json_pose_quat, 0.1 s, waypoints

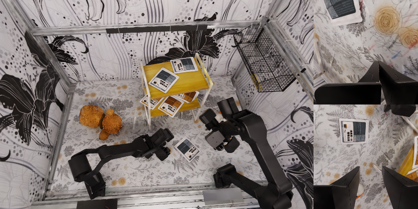R 169 -227 253, 29 23 -93, 72 59 37, 31. L 213 -25 45, 41 -41 -81, -38 73 -56, 0. Camera -117 23 971, 52 -3 -85, -6 -100 0
{"right": {"position": [0.169, -0.227, 0.253], "rotation": [0.080, 0.422, 0.887, 0.170], "gripper": 0.031}, "left": {"position": [0.213, -0.025, 0.045], "rotation": [0.151, -0.250, 0.918, -0.266], "gripper": 0.000}}

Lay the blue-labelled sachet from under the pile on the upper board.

{"left": {"position": [0.193, -0.072, 0.050], "rotation": [0.165, -0.269, 0.884, -0.344]}}
